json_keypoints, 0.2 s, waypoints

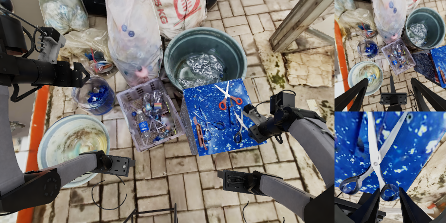R 206 -326 29, -1 0 -100, 56 -83 0, 41. L 273 353 297, 46 -2 -89, 2 -100 3, 92. Camera 55 0 713, 29 9 -95, 12 -99 -6
{"right": {"points": [206.7, -325.9, 148.7, 188.5, -301.2, 28.7, 223.1, -351.8, 28.7]}, "left": {"points": [217.6, 355.4, 403.5, 273.9, 297.2, 298.8, 272.1, 409.1, 295.5]}}

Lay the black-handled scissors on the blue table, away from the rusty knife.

{"right": {"points": [208.9, -324.6, 140.2, 202.0, -316.3, 20.3, 213.3, -332.8, 20.1]}, "left": {"points": [217.5, 355.4, 403.6, 273.9, 297.2, 298.8, 272.1, 409.1, 295.5]}}
